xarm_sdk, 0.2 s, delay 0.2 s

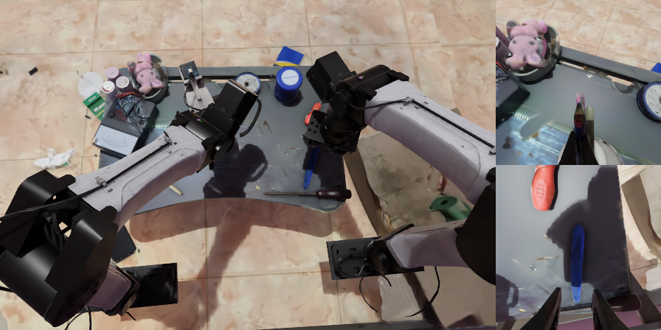R 258 -184 331, -1 0 -100, -43 -90 1, 31. L 372 85 349, 69 22 -69, 27 -96 -3, 5. Camera 64 30 966, 25 -6 -97, -12 -99 3
right.set_servo_cartesian([257.5, -183.7, 330.5, 179.5, 0.4, -25.7])
right.set_gripper_position(282)
left.set_servo_cartesian([372.1, 85.4, 348.8, -177.8, -46.6, 14.3])
left.set_gripper_position(45)

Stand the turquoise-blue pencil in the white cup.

right.set_servo_cartesian([257.5, -183.7, 330.5, 179.5, 0.3, -25.6])
right.set_gripper_position(287)
left.set_servo_cartesian([371.4, 84.8, 347.6, -177.9, -46.5, 13.9])
left.set_gripper_position(208)
